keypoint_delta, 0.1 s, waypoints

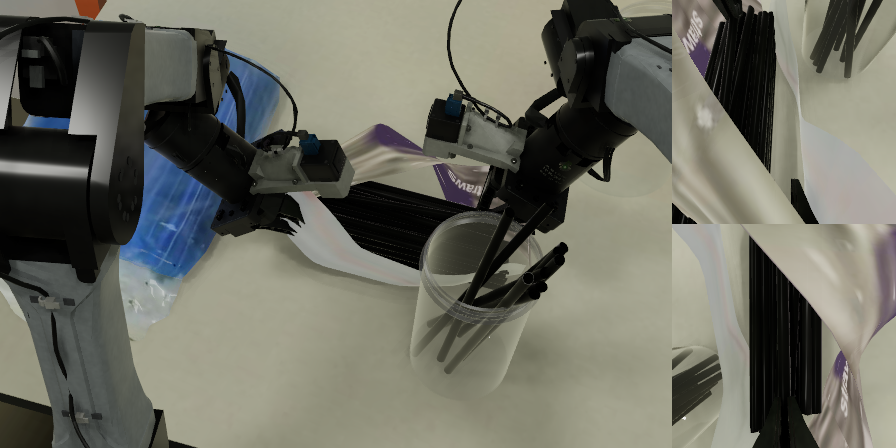R 146 676 474, -45 89 2, 28 12 95, 6. L -26 688 470, 69 71 -15, -27 6 -96, 13. Camera 752, 0 82 57, 100 0 0

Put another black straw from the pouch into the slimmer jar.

R501482504498499513495496505 L500500499501499506499500497
